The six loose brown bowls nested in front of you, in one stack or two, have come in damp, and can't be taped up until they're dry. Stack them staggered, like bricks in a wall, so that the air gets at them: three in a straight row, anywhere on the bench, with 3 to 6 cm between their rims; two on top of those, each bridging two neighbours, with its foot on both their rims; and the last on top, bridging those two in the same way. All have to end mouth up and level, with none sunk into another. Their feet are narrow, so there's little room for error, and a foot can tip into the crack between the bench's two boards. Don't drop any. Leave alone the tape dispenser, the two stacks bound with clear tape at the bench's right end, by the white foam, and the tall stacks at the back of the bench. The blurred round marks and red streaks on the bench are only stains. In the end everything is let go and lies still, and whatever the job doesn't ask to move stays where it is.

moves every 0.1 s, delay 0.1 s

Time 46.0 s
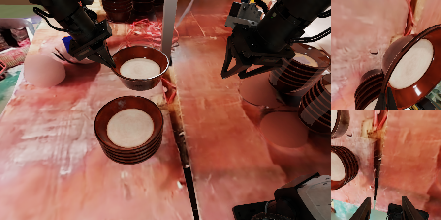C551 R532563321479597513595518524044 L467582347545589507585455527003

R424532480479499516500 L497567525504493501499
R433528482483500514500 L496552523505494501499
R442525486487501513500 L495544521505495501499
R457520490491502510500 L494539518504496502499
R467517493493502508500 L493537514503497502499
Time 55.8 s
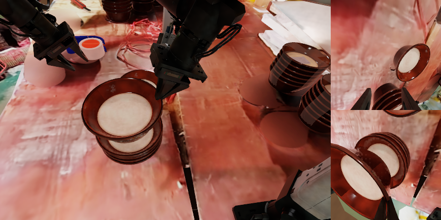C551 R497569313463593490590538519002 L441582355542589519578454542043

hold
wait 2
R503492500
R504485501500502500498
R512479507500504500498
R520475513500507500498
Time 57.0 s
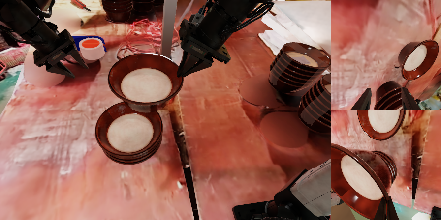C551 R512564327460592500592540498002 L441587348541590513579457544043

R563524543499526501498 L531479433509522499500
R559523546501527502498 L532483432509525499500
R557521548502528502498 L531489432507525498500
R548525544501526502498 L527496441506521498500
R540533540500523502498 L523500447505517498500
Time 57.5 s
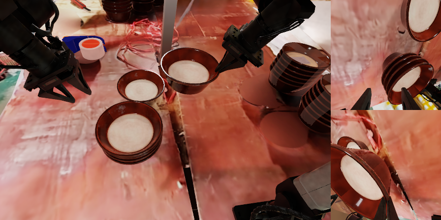C551 R539572343462592514584540463002 L452583321542590504588458523043

R529550532498520501498 L519503463505512497500
R523563526497518501498 L517505476505508497500
R516565519498515500498 L512503490506505497500
R513560517499514499498 L508500496505503497500
R510547516502511499498 L505497499506501497500
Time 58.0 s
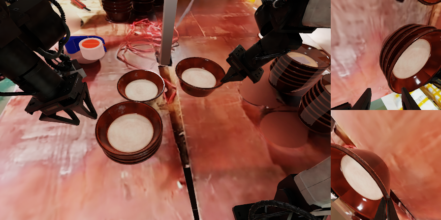C551 R548592350464591520571541443002 L458586308542591498590458512043

R510538516503508498498 L503496499505501497500
R510530514503506497498 L503496498505501497500
R510526512502504497498 L503496498505501497500
R510521508500504496498 L503496498504501497500
R510517506499503496498 L503497500502501498500
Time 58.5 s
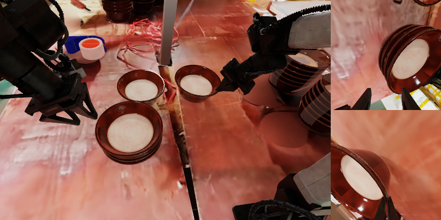C551 R548599353464590524568544441002 L458585308543590501590457511043

R511515504498503496498 L503499500
R510515503498503496498 L502501499
R510515502498503496498 L502501499
R510514502498503496498
R510513501498502497498
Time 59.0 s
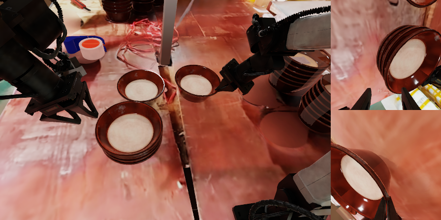C551 R549601354465590525568543441002 L459584308544590502589456509043

R507509500498502498498
R504504500
hold
hold
hold
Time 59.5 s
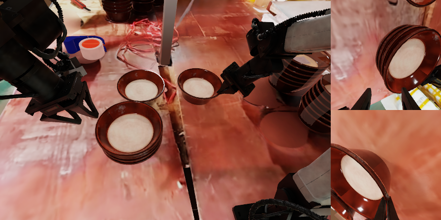C551 R551604354467591524567541438002 L459584308545589502589455509043

hold
R499500499500499500540 L504509497500500500495
R499499499500499500540 L509516494500500500495
R499500498499499500526 L512520495500500500493
R499501495 L512517502
R502494493 L509510508503498500495
R505487491 L505508509503497500500
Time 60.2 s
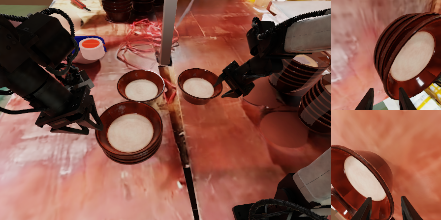C551 R551603355467591526567542439041 L463590305545589499589455508035

R511471486 L502506508502498501480
R517455484 L500505506501498501481
R520444482 L500505505501498501489
R519443479 L500506505
R514459477498497499500 L500506504
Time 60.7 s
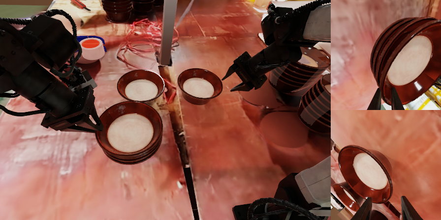C551 R556591353467590528566543438041 L464591306546589501588454508014

R510473477496497499500 L499504504
R506485479495497500500 L499504504
R504488483496497500500 L499504504
R503489488498498500500 L499504504
R501489491 L498503503
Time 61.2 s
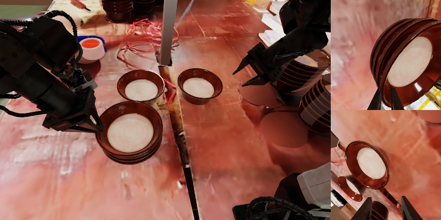C551 R559584349467591525566541438041 L464592306546589501588454509014

R501489493 L498502502
R501489494 L498501502
R501489494 L498501502
R501489494 L499501501
R501491496
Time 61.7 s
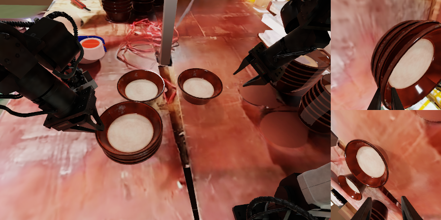C551 R560583348467591525567541438041 L464593307545589502589455509014

R500495497
R500499498
hold
hold
hold
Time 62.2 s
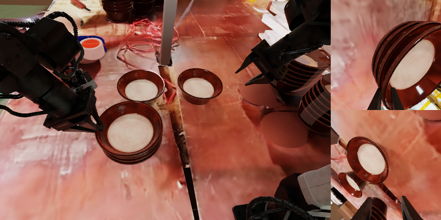C551 R560581347467591525567541439041 L464593307545589502589455509014

hold
L500500500500500500487
L500500500500500500487
hold
L498500498
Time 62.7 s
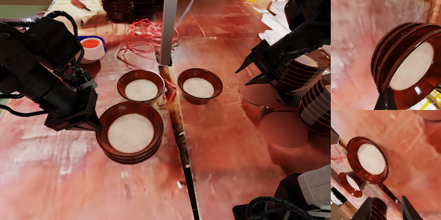C551 R560581347467591525567541439041 L464593307545589503589455510003

L498500498
L498501498
L499490498
L500479498
L501463500
L503448500
L506445500
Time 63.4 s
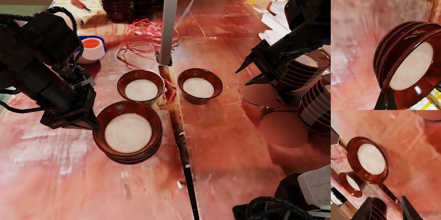C551 R560581347467591525567541439041 L463589307542591502590458511003

L508450500501501496499
L506466497499501496499
L505478496498501496499
L505484497499501496499
L507485499500501495499
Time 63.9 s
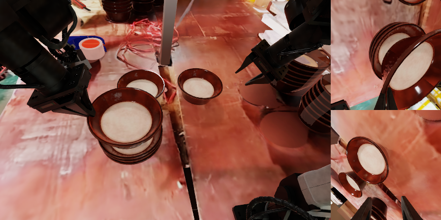C551 R560581347467591525567541439041 L463579307540591501591460511003

L508483502502501494499
L508482503503501494499
L508484503503501494499
L507488501502501495499
L506492499501501496499
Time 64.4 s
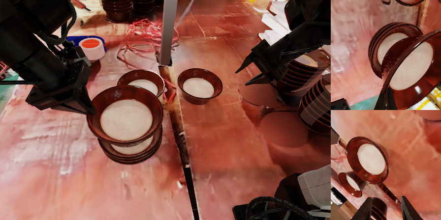C551 R560581347467591525567541439041 L464577308541591502590459510003

L504494498500500497499
L503495499
L502496499
L501497499
L500497499
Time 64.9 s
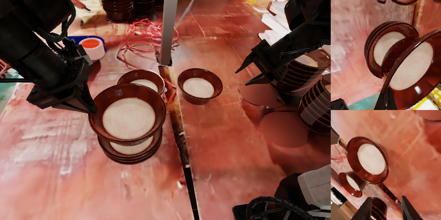C551 R560581347467591525567541439041 L465576307544590501589456510003

L500498500
L499498500
L499498500
L499498500
hold
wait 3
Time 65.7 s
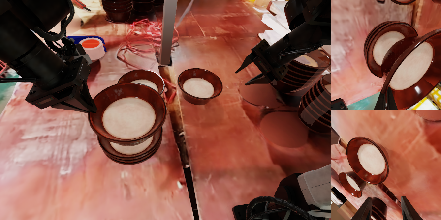C551 R560581347467591525567541439041 L465575307544590501589456510003

R493501495500498500500 L496495503
R485501491500496500500 L493490506500498500499
R467502479500488499500 L481490514500494500499
R452504467500481499500 L469495522500492500499
R439504454500472498500 L452506531499485501499
R435503448501466498500 L443513537499482501499
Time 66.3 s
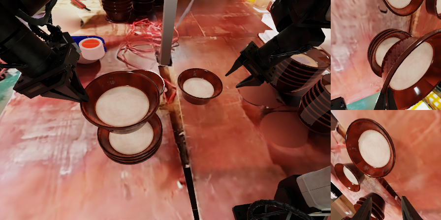C551 R547582341463591519576541451041 L457570313545589508587454519003

R434503446501461498500 L439519541498477500499
R434505443500458497500 L438523544498474500499
R437507441499458497500 L443527547498474499499
R439509441498460496500 L447527549499473499499
R449511450498468496500 L456532546501475499499
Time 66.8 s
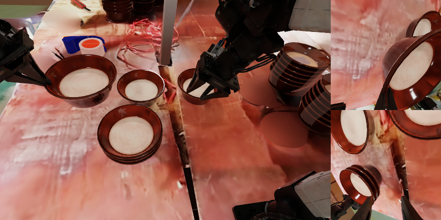C551 R519581326458591504591542494041 L433574325541589520576455547003

R457512460498475496500 L463536542502478500499
R471512472499484497500 L471548535502480500499
R480512482500490498500 L476564527500481501499
R490508491501495499500 L481571519498484501499
R496506496 L484566516499486502499
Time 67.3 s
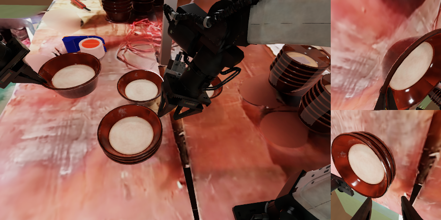C551 R503586313461592490590540518041 L423586335537588530560453565003

R500505497 L486553516502490503499
R501505495 L487543516504492504499
R502505495 L488536514503494504499
R502505495 L489533511502496504499
R502505495 L489529508501497504499
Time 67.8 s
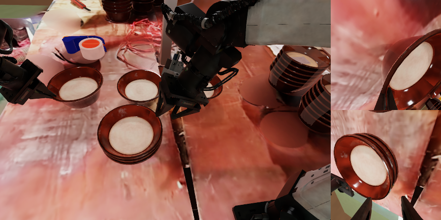C551 R502586313461592491589540519041 L421598337535588533554452570003

R503505496 L490526505500497504499
R504505497 L490523503499497504499
R504505499 L490522502499497504499
R503503500 L490523501499498504499
R502501500 L490523501499498504499
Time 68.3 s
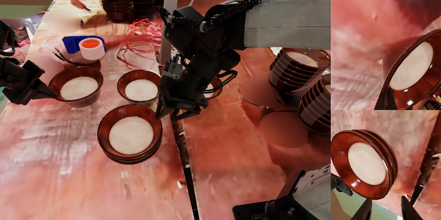C551 R502587312462592490590539520041 L421600339535587535553451569003

L491520501498498504499
L493511502500499503499
L496502504
L498500502
hold
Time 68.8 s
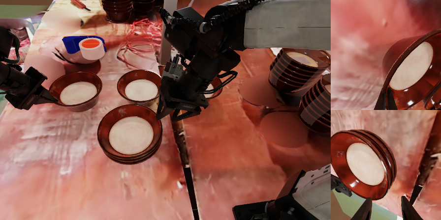C551 R503587312463592491590539520041 L419605339531589534553454571003

hold
hold
R496507502500500500496 L501500499500501500540
R492514504500500500495 L501500499500501500540
R489520504500500500493 L501500497499501500528
R487523503499500500495 L501501494
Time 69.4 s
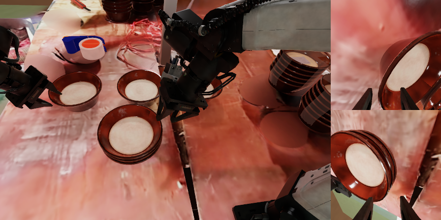C551 R502589312463592490590538520037 L418605340531588536553453570041

R489518502 L499494491497500500500
R491511503 L497487489497500499500
R494505503501501501479 L492471483497500499500
R495503503501501501479 L488455479
R496504501500501500489 L487444478
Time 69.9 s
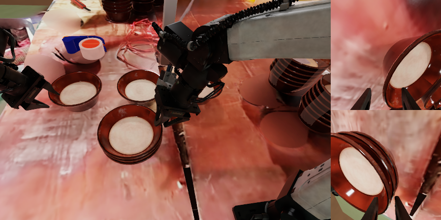C551 R499594312463592490590538520019 L417603338531588535553453571043

R496505501 L488443477
R497505501 L493458476496502500500
R498504501 L496472476494502499500
R499503501 L500484479494502499500
R499503501 L500487482495501499500
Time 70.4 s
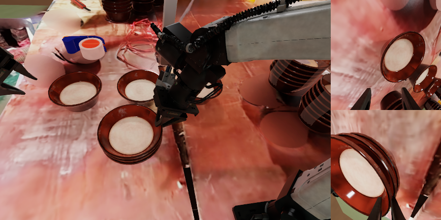C551 R499594312463592490590539520013 L411586335530588537553452570043

R499503501 L501487487497501499500
R499502500 L501487491
L501488493
L502488494
L501488494
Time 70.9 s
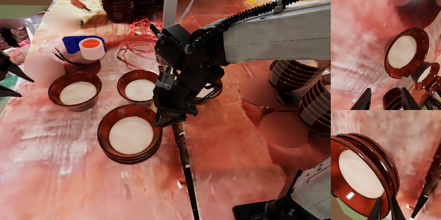C551 R499595312463592490590538519013 L411586332531588535554453570043

L501488494
L501490495
L501495496
L501499498
hold
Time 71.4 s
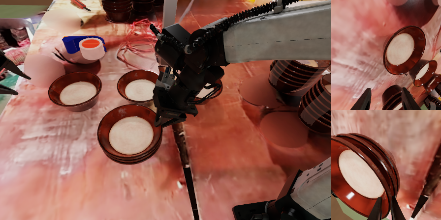C551 R498595312463592490590538519013 L411582331531588535554453570043

hold
hold
L500502501
hold
L500502501
hold
hold
L500502500
L500502500
hold
L500502499
hold
L500502500
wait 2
R500500500500500500486
R500500500500500500486
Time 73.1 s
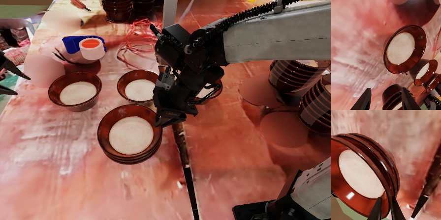C551 R498595313463592490590538519008 L411582331531588535554453570043

hold
R503501498
R503501498
R503501498
R502490498
R501479499
R500463499
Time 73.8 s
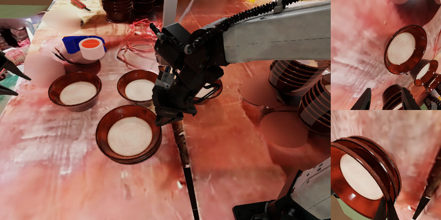C551 R498595313462592491590539519002 L411583331531589534554454571043

R497449499
R493446499501498503498
R491449499501498506498
R493463498500498506498
R494474497500499505498
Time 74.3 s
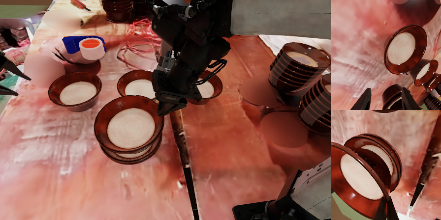C551 R499583313467594490592534518002 L411583331531589534554454571043

R493479498501499506498
R491480501502499507498
R489479503502499508498
R489479503503499508498
R489481503502499508498
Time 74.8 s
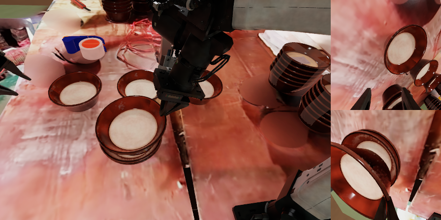C551 R500582312469594489593533518002 L411583331531589534554454571043

R491485501501499507498
R493489499500499506498
R495492499501499505498
R497493499501499504498
R498494500502500503498
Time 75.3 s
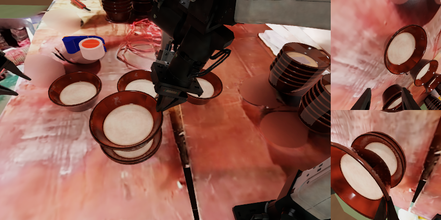C551 R498579312465593489591536519002 L411583331531589534554454571043

R498496501
R499499502
R499501502
R499502502
R500502501
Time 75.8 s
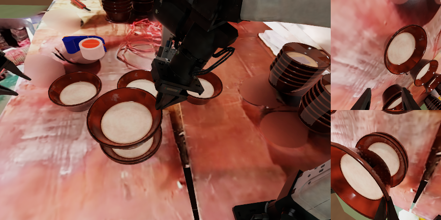C551 R498577312463592490590538520002 L411583331531589534554454571043

R500503500
R501503500
R501503500
R501503499
R501503499
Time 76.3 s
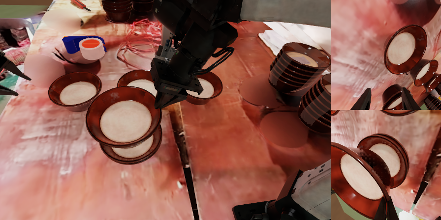C551 R497577313462592491590539520002 L411583331531589534554454571043

R502503499
R502503499
R501503499
R501502500
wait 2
R503496503499501499498 L508501496500502500500
R505490507499503499498 L515502492500504500500
R514488518499507500498 L534505482500513500500
R522486529499511500498 L550508473500521501500
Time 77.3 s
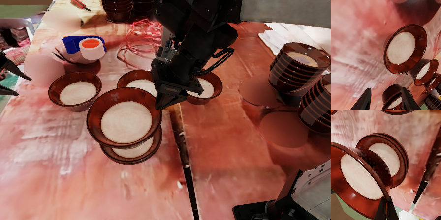C551 R498577313463592491590539519002 L413583330532589533555454570043

R534491545499519500498 L565508465501533501500
R541496553498525501498 L570505462503540501500
R544502558498531501498 L571507460503544501500
R544505562497536502498 L571509457502545501500
R537510563498535502498 L561510461502537500500
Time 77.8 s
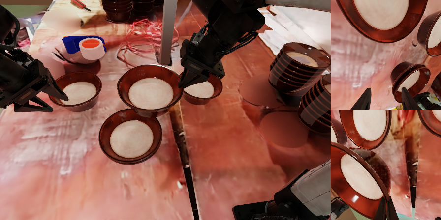C551 R514575331461592503591540491002 L440587319542589516580455539043

R534516564498533501498 L551512466501530500500
R525523555498526501498 L534514475500519500500
R519525547499520500498 L525515484501512500500
R512523536501513500498 L514513491501506499500
R508524526502509499498 L508511497501503499500
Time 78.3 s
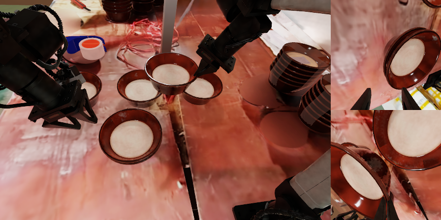C551 R525581349461591513582541459002 L457591308544590501589456512043

R506523518501506499498 L505507500
R506524513500504498498 L504506501
R506518512500504498498 L504505500
R506514512500504498498 L504505499
R505511511500504498498 L504504499
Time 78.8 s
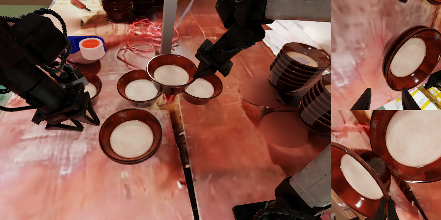C551 R526586352461591516580542457002 L458592308544590501589456510043

R506511510499503498498 L503503499
R506511509499503498498
R506511508499503497498
R505509507499503498498
R503504505
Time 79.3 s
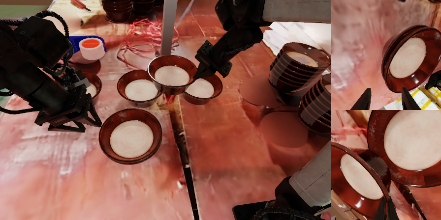C551 R527588353462591516580541456002 L459593308545589502589455509043

R502501503
R502501502
hold
hold
R501501501500500499540 L505507497500500500495
R501501501500500499540 L510515496500500500495
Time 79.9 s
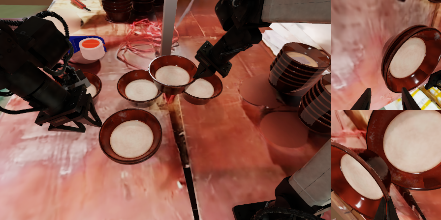C551 R527588354462591517579541455009 L459593308545589501589455509043

R501501499499500499526 L512519497500499500492
R501502497 L512519503501498500495
R504495495 L508513507502497500495
R508487493 L505507509503497500500
R515472489 L502502508503497500480
